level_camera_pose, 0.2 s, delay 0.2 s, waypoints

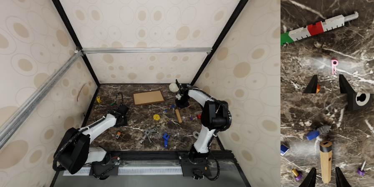R 353 724 428, 0 100 0, 100 0 2, 31. L -153 744 289, -5 97 22, 98 0 20, 38. Camera 799, 0 77 63, 100 0 0
R588681357500600500600500502031 L462686322495597522598500520038

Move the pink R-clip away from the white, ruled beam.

R588681357500600499600500503031 L463684323496597523598499521038
